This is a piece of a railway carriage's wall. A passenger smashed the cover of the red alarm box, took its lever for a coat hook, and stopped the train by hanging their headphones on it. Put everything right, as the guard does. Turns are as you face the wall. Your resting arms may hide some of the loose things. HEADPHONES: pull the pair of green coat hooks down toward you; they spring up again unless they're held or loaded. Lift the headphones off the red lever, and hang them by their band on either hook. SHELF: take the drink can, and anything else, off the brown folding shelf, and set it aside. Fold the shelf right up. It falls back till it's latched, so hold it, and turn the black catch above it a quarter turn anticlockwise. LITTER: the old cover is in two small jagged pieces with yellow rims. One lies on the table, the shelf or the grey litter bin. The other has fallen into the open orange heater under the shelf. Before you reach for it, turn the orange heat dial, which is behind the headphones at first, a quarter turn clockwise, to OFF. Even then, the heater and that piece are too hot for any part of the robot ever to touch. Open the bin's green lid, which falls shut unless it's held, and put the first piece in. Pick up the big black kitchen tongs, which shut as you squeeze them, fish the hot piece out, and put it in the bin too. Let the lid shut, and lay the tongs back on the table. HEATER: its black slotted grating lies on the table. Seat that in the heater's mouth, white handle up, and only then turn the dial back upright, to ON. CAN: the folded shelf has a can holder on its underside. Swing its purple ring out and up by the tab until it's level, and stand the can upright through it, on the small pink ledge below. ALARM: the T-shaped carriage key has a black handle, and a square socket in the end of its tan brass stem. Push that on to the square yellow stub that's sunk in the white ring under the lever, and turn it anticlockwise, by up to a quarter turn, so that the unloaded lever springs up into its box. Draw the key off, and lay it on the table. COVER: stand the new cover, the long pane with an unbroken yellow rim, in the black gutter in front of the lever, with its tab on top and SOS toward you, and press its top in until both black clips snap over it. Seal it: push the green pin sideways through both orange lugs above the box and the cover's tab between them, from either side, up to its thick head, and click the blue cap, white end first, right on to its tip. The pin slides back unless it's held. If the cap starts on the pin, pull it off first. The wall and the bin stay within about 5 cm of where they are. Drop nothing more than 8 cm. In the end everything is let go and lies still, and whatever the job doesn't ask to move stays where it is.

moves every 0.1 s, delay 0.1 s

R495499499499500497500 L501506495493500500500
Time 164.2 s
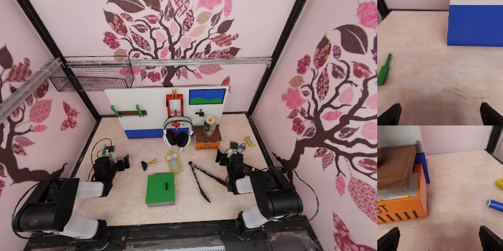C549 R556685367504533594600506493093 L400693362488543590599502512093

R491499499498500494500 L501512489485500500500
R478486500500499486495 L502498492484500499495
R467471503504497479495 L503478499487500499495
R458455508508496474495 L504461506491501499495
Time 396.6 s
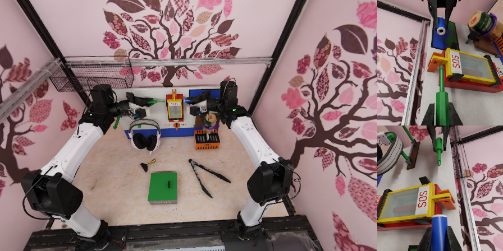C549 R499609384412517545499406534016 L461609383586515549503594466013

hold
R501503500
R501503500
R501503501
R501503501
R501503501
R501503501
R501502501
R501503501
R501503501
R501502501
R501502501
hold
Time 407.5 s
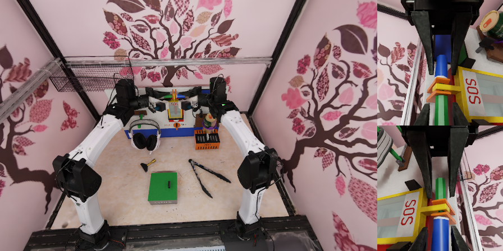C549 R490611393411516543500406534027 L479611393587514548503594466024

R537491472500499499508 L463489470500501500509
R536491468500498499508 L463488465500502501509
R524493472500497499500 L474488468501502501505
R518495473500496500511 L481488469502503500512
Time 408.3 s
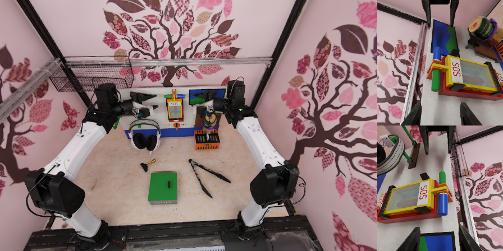C549 R505608382411517543500406535045 L465608382586515548503593464044

R509499484 L489495479
R509499486 L490496482501502500505
R509500487 L490497483501502500505
R509500487501498500500 L490497483
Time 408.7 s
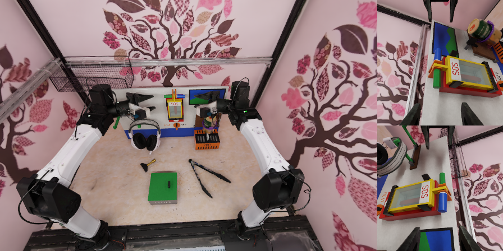C549 R508607379411516543500406535045 L463607379586515548503594465046

R509499487 L490495483
R507499488 L492493484
R505497491 L494494486
R503499493 L495496488
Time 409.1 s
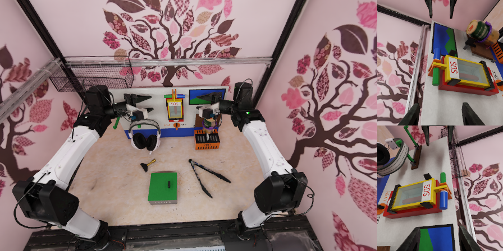C549 R510607377411516543500406535045 L461607377587515548503594465048

R503500494 L496498489
R503501494 L495498489
R503501494 L495498489
R502500495 L496497491
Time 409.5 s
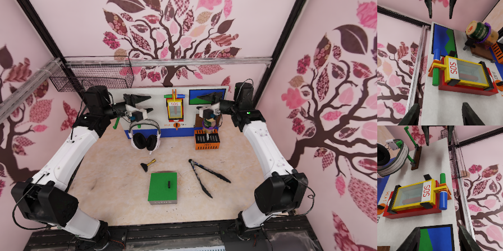C549 R510607377411516543500406534045 L461607376587515547503594465048

R501499496 L498497494
R500500498 L500501497
L500503500
L500503501
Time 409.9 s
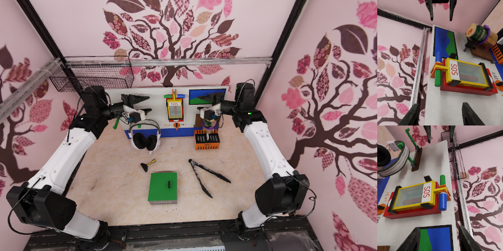C549 R511606375410515542499406533045 L460605374587514547503594467048

hold
hold
hold
hold
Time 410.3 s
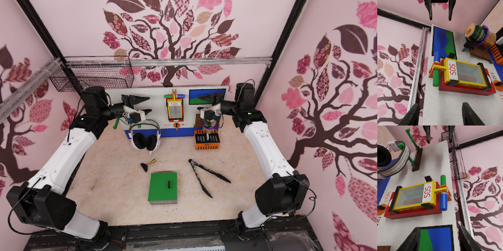C549 R511606375410516542499406534045 L460606374587514546503594466048

hold
hold
hold
hold
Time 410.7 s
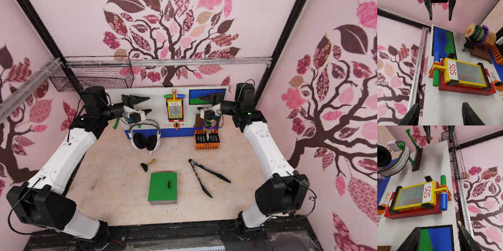C549 R511606375410516542499406534045 L460606374587514546503594466048

hold
hold
hold
hold
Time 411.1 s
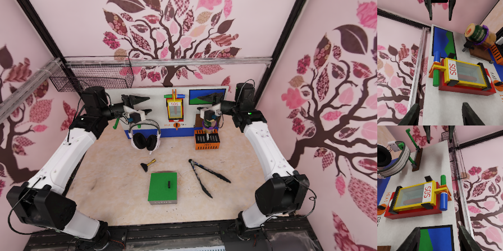C549 R511606375410516542499406534045 L460606374587514546503594466048

hold
hold
hold
hold
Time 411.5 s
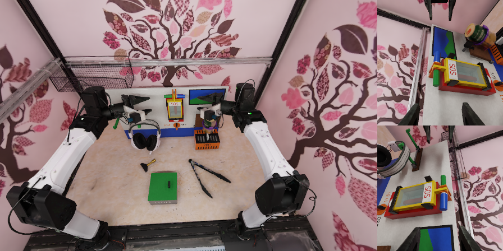C549 R511606375410516542499406534045 L460606374587514546503594466048

done
